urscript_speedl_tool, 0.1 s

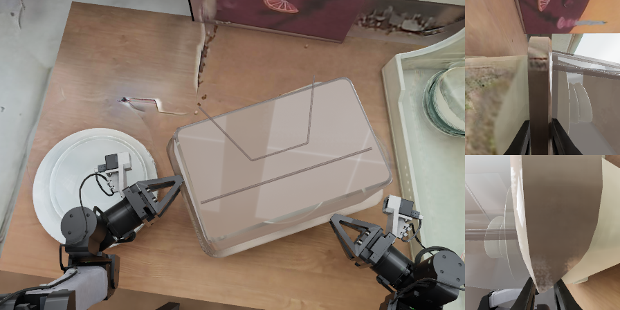R 192 771 77, -74 8 66, 5 100 -6, 22. L -106 772 148, 81 8 58, 8 -100 4, 22. Camera 896, 0 97 25, 100 0 0

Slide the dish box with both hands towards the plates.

speedl(in_tool([0.111, 0.002, 0.060, 0.07, 0.13, 0.05]), a=5) # right
rq_move(255) # right
speedl(in_tool([0.001, 0.007, 0.049, -0.04, 0.33, -0.04]), a=5) # left
rq_move(255) # left
